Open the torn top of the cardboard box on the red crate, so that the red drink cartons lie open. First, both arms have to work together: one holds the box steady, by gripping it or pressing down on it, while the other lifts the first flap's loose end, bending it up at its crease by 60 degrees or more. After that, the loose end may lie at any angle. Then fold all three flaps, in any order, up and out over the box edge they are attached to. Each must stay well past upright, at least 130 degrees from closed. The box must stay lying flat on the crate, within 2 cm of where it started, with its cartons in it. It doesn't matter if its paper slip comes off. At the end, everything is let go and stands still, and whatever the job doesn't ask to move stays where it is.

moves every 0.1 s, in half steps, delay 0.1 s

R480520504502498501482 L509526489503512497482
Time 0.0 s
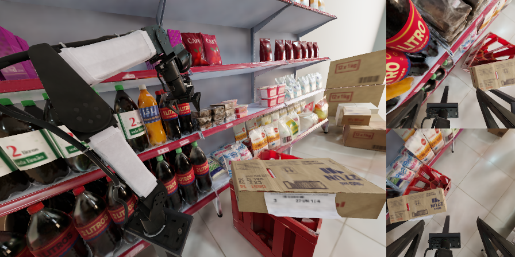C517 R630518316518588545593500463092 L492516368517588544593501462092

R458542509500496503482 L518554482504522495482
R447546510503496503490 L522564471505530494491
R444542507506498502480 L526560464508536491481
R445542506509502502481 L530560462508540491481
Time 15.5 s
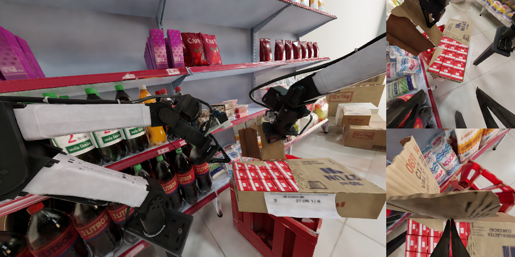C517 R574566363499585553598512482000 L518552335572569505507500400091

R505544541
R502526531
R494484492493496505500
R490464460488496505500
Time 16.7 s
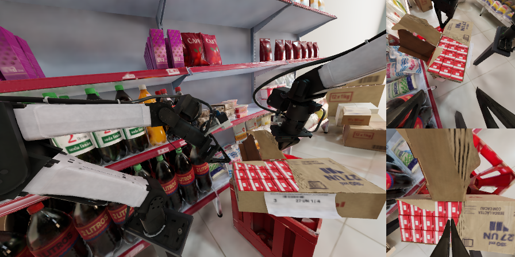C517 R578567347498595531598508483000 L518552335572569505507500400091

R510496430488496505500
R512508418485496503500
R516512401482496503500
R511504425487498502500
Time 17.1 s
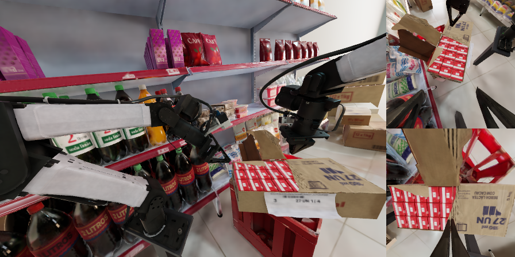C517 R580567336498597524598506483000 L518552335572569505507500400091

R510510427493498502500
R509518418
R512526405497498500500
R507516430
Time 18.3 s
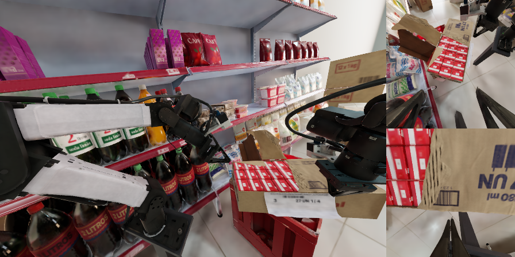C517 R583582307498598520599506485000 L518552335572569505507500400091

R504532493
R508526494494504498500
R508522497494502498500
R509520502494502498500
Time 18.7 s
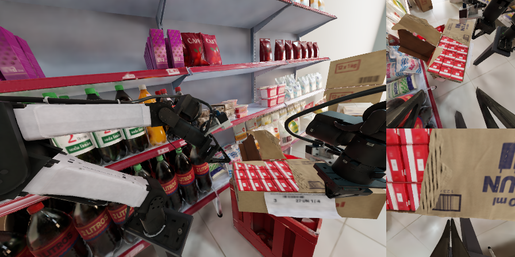C517 R582584308497598522599506485000 L518552335572569505507500400091

R508518509
R508516515
R509516521
R510516522
R512512523
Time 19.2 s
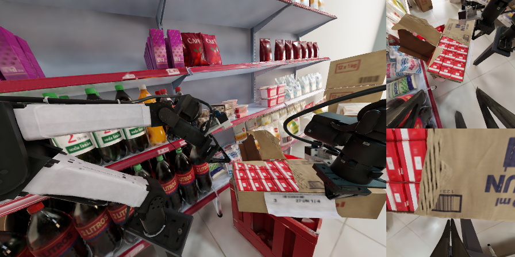C517 R582586308496598517599506485000 L518552335572569505507500400091

R500500500500500500500
R500500500500500500500
R502496504
R502496504
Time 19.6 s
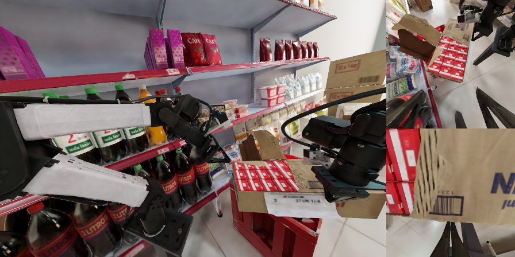C517 R582587308496599515599506485000 L518552335572569505507500400091

R503496508504500498500
R505496515507502498500
R509496521508502497500
R510496525508502497500
R514494530511502496500
R514494530512502495500
R514492530512502495500
R514494530511502493500
R514492530512504495500
R514492530512504495500
R514492530512504495500
R514492530512504495500
R514492530512504495500
R514492530512504495500
R513482527512504495500
R513472524512504495500
R514454530512504495500
R514436533514504493500
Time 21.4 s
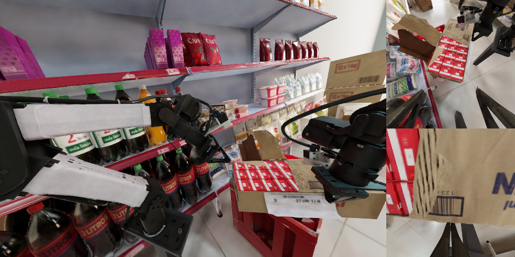C517 R582587308496599514599507485000 L518552335572569505507500400091

R515414541518502494500
R514400549521502494500
R516390558532504493500
R518384568541504493500
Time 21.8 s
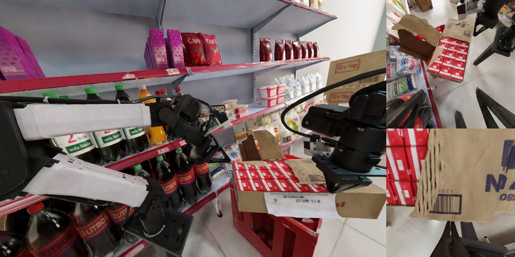C517 R582578309496599513599506484000 L518552335572569505507500400091

R523384596550504490500
R528386621554504489500
R532408635551506486500
R537424647550506485500
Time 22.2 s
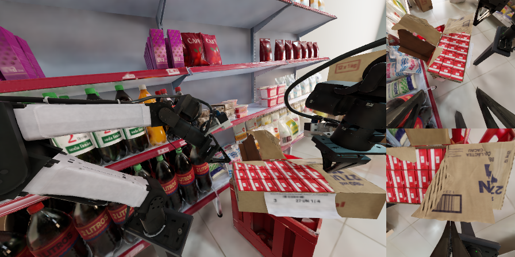C517 R583563319496595531598509485000 L518552335572569505507500400091

R539458596526504485500
R532486577513502490500
R526490583514500493500
R525496585511500493500
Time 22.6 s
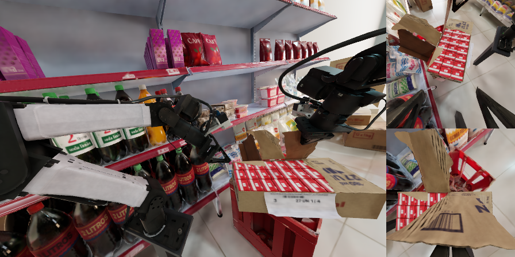C517 R587557339502587548598507483000 L518552335572569505507500400092

R517496560507498495500
R514508557505498497500
R516518564
R519530574
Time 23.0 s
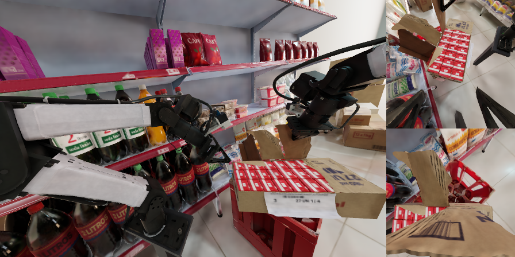C517 R590559350504585552598506483000 L518552335572569505507500400092

R513526556
R510530550
R507536553
R507548556
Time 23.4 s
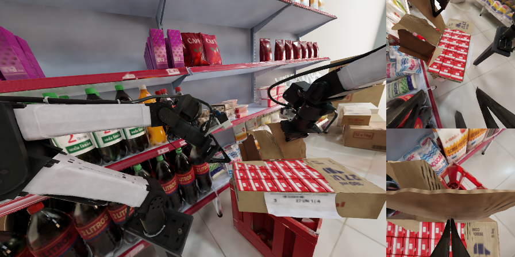C517 R592566360505585552598505483000 L518552335572569505507500400092

R505548541
R502538531
R497490492495498503500
R491452455489498504500
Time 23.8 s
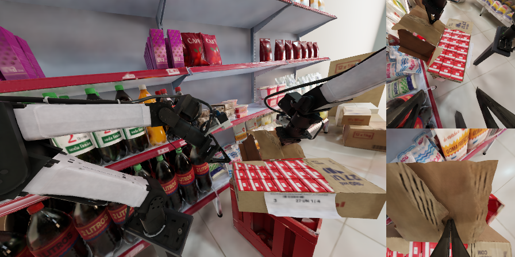C517 R593575366506586551598504483000 L518552335572569505507500400092

R492438433485498505500
R492424433489498507500
R492430435491496508500
R494452430488496508500
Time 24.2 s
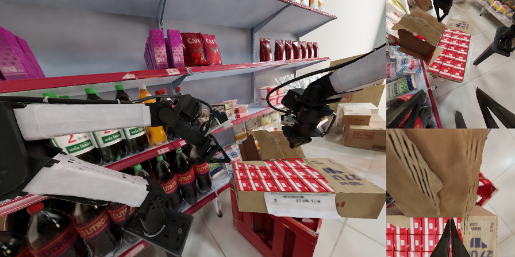C517 R594570353506593537598501483000 L518552335572569505507500400092

R497466424485498508500
R499474421484498507500
R501486416485498505500
R501498409485498505500
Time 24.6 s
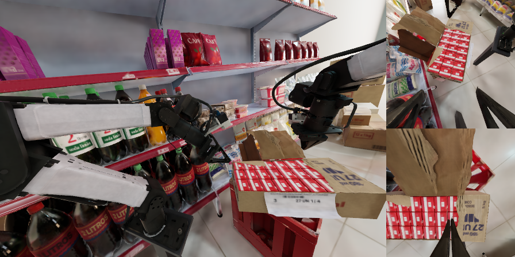C517 R594566341505596528598500483000 L518552335572569505507500400092

R501508401483498504500
R501516401489498504500
R499522402495498503500
R501526401
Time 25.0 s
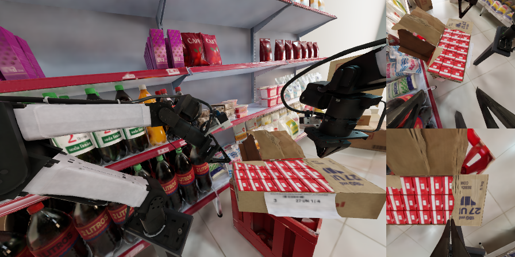C517 R595567327505598521599499483000 L518552335572569505507500400092

R499518431
R496526436
R492538430
R491548416
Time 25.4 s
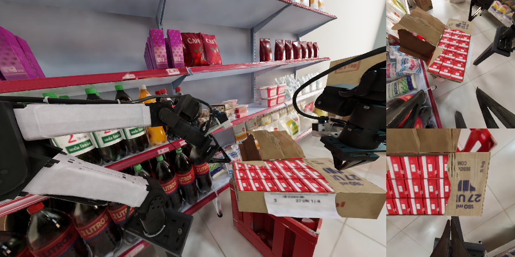C517 R595571315505598521599499483000 L518552335572569505507500400092

R491534440
R489544454
R488556461
R488558458
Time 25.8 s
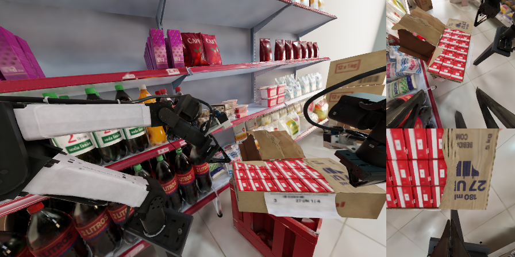C517 R596577307505597522599499483000 L518552335572569505507500400092

R491550474
R492544491
R492534491
R494526492492500503500
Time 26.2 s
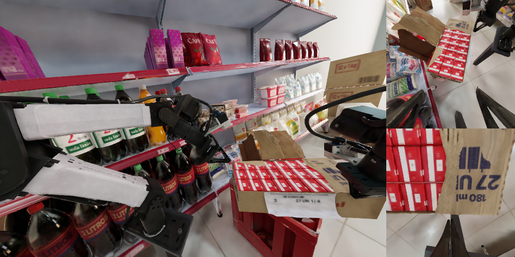C517 R595584306505597523599499484000 L518552335572569505507500400092

R496516499493500502500
R496512502
R496504507
R495500515
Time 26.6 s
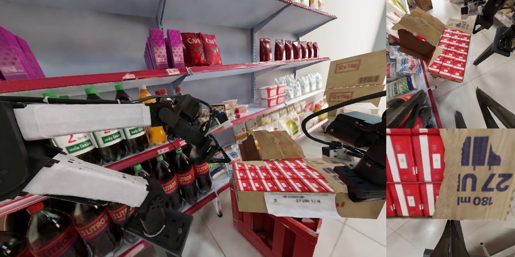C517 R595587306505598519599498484000 L518552335572569505507500400092

R497496521
R498492527
R497488531507500504500
R495484533510500503500
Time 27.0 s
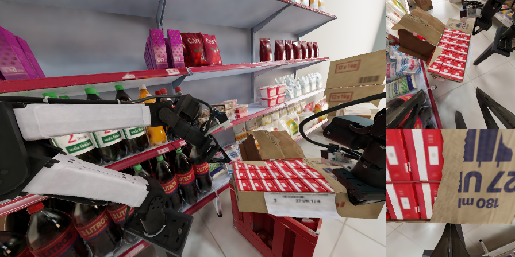C517 R595589305505599515599498484000 L518552335572569505507500400092

R497482534510500503500
R498482533510500503500
R498480533511500502500
R497480534513500503500
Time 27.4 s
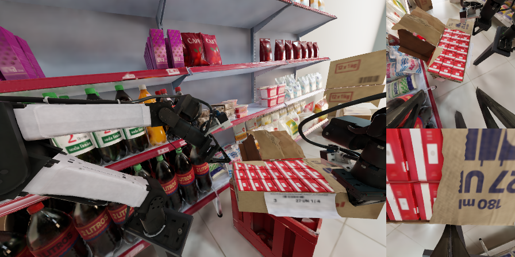C517 R595589305505599514599498484000 L518552335572569505507500400092

R497480534513500503500
R498480533513500503500
R498480533513500503500
R498470533513500503500
R498460533513500503500
R497442537513500503500
R499430538514500502500
R499412547517500501500
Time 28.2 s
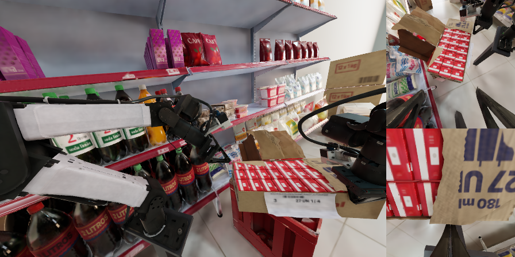C517 R595586305504599512599498484000 L518552335572569505507500400092

R501398554521500503500
R505386565534500500500
R507382572544498498500
R516382598551498496500
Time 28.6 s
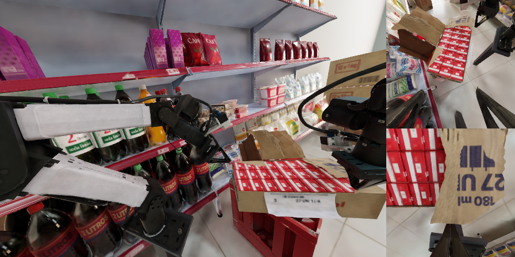C517 R595575307504599514599498483000 L518552335572569505507500400092

R525386619555498494500
R530412628548498493500
R532446604529498493500
R530474576515498495500
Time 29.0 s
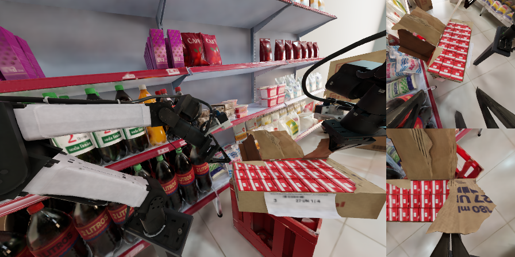C517 R598558327506591542599502483000 L518552335572569505507500400092

R521480549511498496500
R518484552511498496500
R518492565510498498500
R523496580513498498500
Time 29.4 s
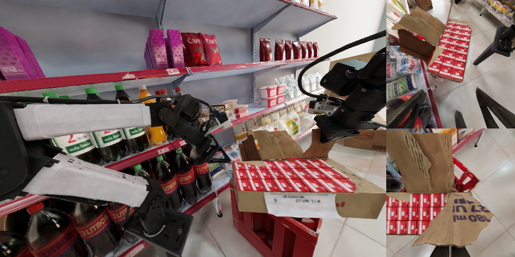C517 R602557337508588548599500483000 L518552335572569505507500400092

R519498558508498499500
R514508554
R514518564
R516530574
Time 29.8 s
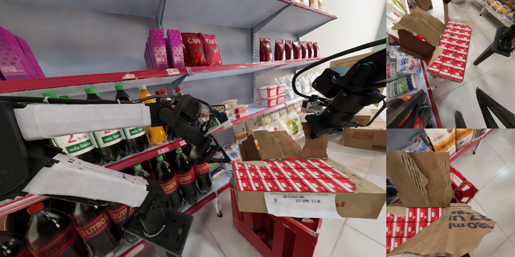C517 R605559348510585551598499483000 L518552335572569505507500400092

R511526554
R508530549
R507536553
R509548557
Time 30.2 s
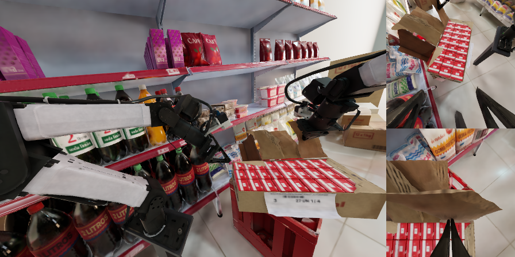C517 R607566358510585551598499483000 L518552335572569505507500400092

R506548542
R504536532
R501486498500498503537
R502446470502498504537
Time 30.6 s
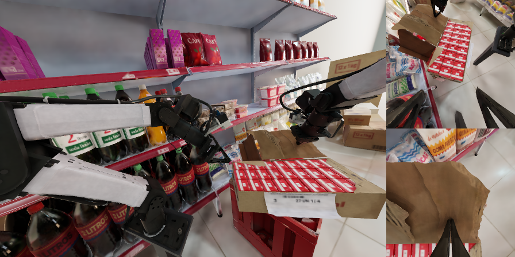C517 R609575363510586550598499483007 L518552335572569505507500400092

R508408444503498503540
R510374433511496502537
R522368424513496503540
R528376421511496502528
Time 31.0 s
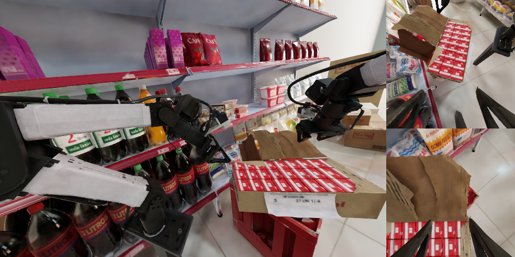C517 R611564353511587547598498481071 L518552335572569505507500400092

R531384427509494502513
R530386434509492502500
R517416465511492502500
R500448487511490502500
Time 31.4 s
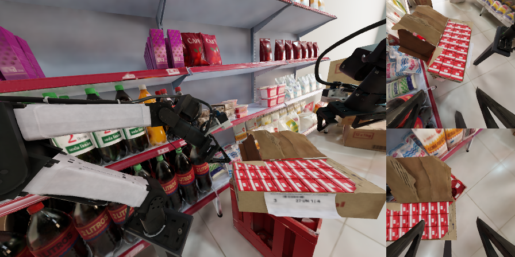C517 R618548340511587548598498480091 L518552335572569505507500400092

R490476497506490502500
R490484497505494504500
R493484496505496504500
R493484496505496504500
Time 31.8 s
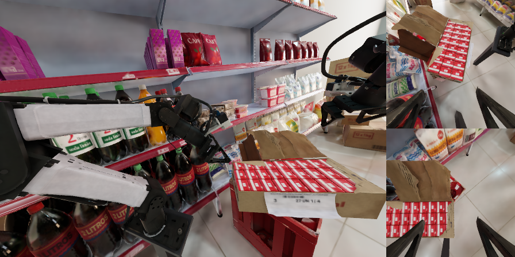C517 R618545340510586550598498482091 L518552335572569505507500400092

R493484496
R496484499
R497490500
hold
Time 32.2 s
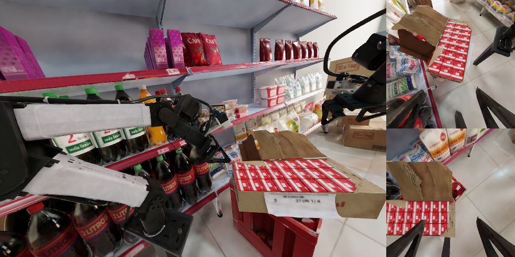C517 R618544339508585552599500484091 L518552335572569505507500400092

hold
hold
hold
hold
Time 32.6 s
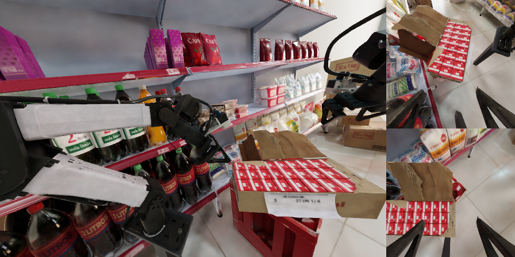C517 R617543339508585552599500484091 L518552335572569505507500400092

hold
hold
hold
hold
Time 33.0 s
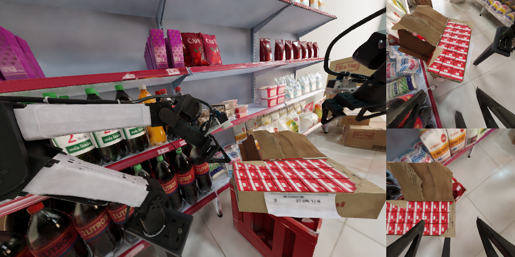C517 R617543339508585552599500484091 L518552335572569505507500400092

hold
hold
hold
hold
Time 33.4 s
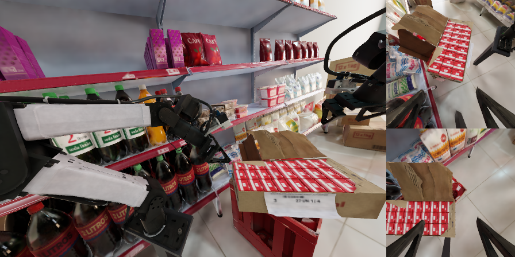C517 R617543339508585552599500484091 L518552335572569505507500400092

done
